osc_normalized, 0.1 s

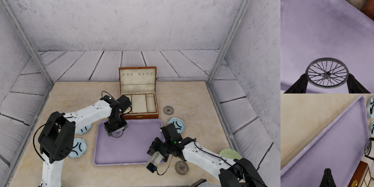R 200 -107 64, 16 62 -77, 44 65 62, 0. L 312 58 65, 1 -2 -100, 49 -87 2, 64. Camera -120 -51 869, 66 -2 -75, -1 -100 1

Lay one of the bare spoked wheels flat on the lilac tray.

[0.000, 0.000, 0.000, 0.000, 0.000, 0.000, 1.00, 0.024, -0.025, -0.026, 0.000, 0.000, 0.000, -0.26]
